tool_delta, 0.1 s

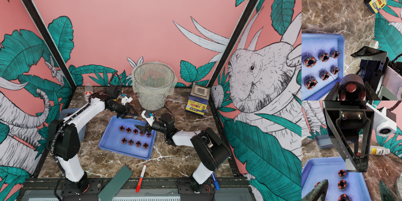R -39 736 447, -90 17 41, 41 -6 91, 80. L -69 710 460, 77 63 -2, 63 -77 -7, 35. Camera 900, 3 77 63, 100 -4 0

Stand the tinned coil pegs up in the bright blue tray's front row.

R501501499500500500501 L488484477508495513487
